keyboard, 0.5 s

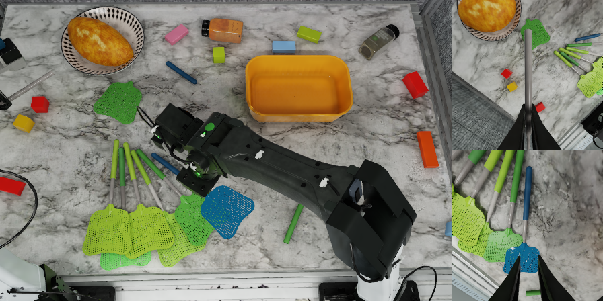R -38 769 238, -12 99 8, 54 0 84, 25. L -412 657 349, 26 94 21, 65 -1 -76, 8. Camera 850, 2 93 36, 100 -2 0

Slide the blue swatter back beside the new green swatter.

R> a3 f3 s3 L> x8
